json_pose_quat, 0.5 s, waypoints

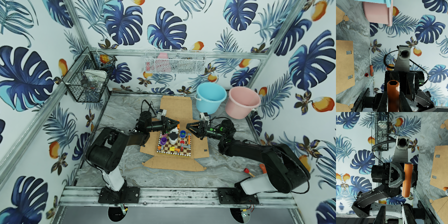R 290 -48 233, 28 96 1, 3 0 -100, 23. L 324 16 209, 20 -98 -6, 4 -5 100, 14. Camera -135 84 854, 64 -2 -76, 0 -100 3
{"right": {"position": [0.290, -0.048, 0.233], "rotation": [0.702, -0.698, 0.091, -0.111], "gripper": 0.023}, "left": {"position": [0.324, 0.016, 0.209], "rotation": [0.685, 0.721, 0.086, 0.059], "gripper": 0.014}}

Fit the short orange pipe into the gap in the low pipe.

{"right": {"position": [0.254, -0.061, 0.268], "rotation": [0.695, -0.659, -0.160, -0.239]}, "left": {"position": [0.300, 0.027, 0.339], "rotation": [0.568, 0.781, -0.166, 0.197], "gripper": 0.009}}
